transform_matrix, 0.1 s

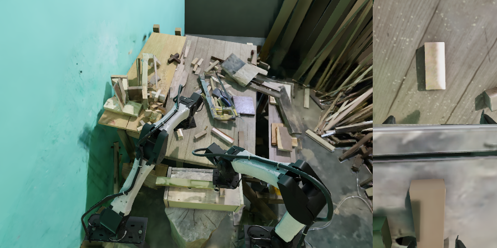R 196 -103 165, -4 -4 -100, -1 -100 4, 29. L 502 94 122, 21 15 -97, 35 -93 -7, 66. Camera -125 42 1076, 56 3 -83, 7 -100 1
right matrix: 0.999 -0.008 -0.035 0.196 -0.010 -0.999 -0.040 -0.103 -0.035 0.040 -0.999 0.165; gripper: 0.029
left matrix: 0.915 0.348 0.206 0.502 0.321 -0.935 0.152 0.094 0.246 -0.073 -0.967 0.122; gripper: 0.066

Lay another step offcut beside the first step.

right matrix: 0.999 0.054 0.004 0.225 0.054 -0.998 0.008 -0.100 0.004 -0.008 -1.000 0.211; gripper: 0.028
left gripper: 0.067
